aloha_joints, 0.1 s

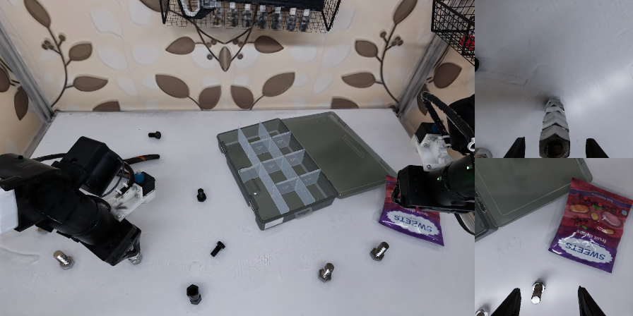R joints -8 74 58 -50 1 0, 296 -345 142, 40 -6 -91, -14 -99 0, 50. L joints -24 81 53 -50 2 11, 252 189 81, 17 -12 -98, -57 -82 0, 51. Camera 10 -13 571, 68 -2 -74, -3 -100 0
[-0.417, 1.419, 0.928, -0.879, 0.036, 0.193, 0.54, -0.131, 1.299, 1.020, -0.873, 0.013, 0.006, 0.53]

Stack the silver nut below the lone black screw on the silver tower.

[-0.363, 1.372, 1.048, -1.009, 0.037, 0.168, 0.55, -0.131, 1.299, 1.020, -0.873, 0.013, 0.006, 0.53]
